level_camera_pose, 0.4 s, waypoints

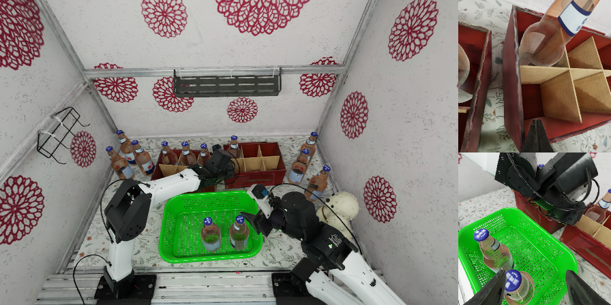R 59 593 301, -68 44 58, 64 -3 77, 63. L -13 727 549, 32 67 67, 92 -38 -5, 0. Camera 865, -1 74 67, 100 1 0
R515648325432544558564497577063 L497682387532567567592462495000

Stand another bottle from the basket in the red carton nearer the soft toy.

R517653317431550553561500579064 L496686386530572563594465495000
